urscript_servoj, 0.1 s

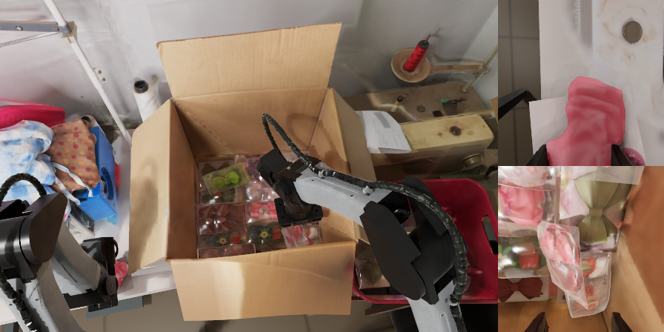R joints 37 132 88 -51 9 29, 332 -92 146, 3 -16 -99, 15 -97 17, 49. L joints 10 126 17 32 -22 -91, 187 410 56, 13 41 -90, 96 19 23, 46. Camera 57 29 965, 46 1 -89, 0 -100 -1
servoj([0.6464, 2.3075, 1.5399, -0.8829, 0.1490, 0.4990]) # right
rq_move(120) # right
servoj([0.1810, 2.1932, 0.2906, 0.5540, -0.3905, -1.5887]) # left
rq_move(128) # left

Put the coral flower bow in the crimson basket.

servoj([0.6503, 2.3006, 1.5281, -0.8580, 0.1412, 0.5066]) # right
rq_move(118) # right
servoj([0.1839, 2.1906, 0.2877, 0.5651, -0.3790, -1.5841]) # left
rq_move(167) # left
